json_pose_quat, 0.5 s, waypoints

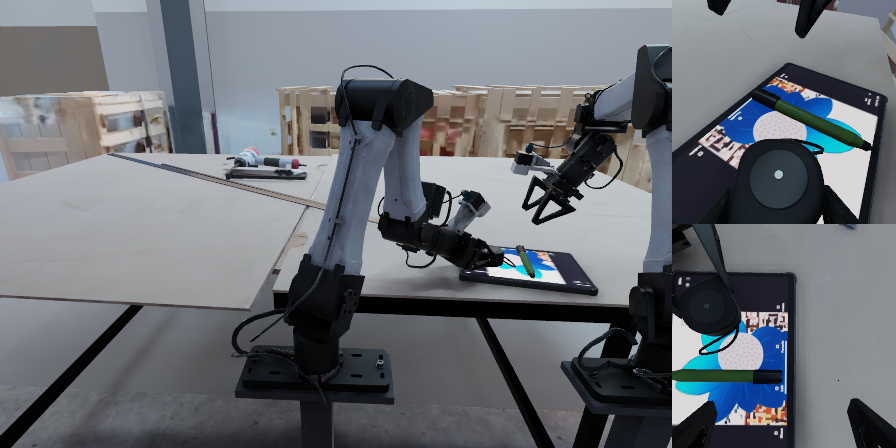R 402 -213 111, 9 54 -83, 99 -16 0, 91. L 330 -90 39, 33 -86 -38, -92 -38 5, 59. Camera -426 180 391, 93 5 -36, 6 -100 0
{"right": {"position": [0.402, -0.213, 0.111], "rotation": [0.185, -0.730, -0.620, -0.221], "gripper": 0.091}, "left": {"position": [0.330, -0.090, 0.039], "rotation": [0.329, 0.698, -0.451, 0.450], "gripper": 0.059}}

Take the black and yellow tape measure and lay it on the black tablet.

{"right": {"position": [0.401, -0.218, 0.105], "rotation": [0.181, -0.732, -0.626, -0.199], "gripper": 0.092}, "left": {"position": [0.342, -0.092, 0.033], "rotation": [0.306, 0.696, -0.439, 0.480], "gripper": 0.018}}
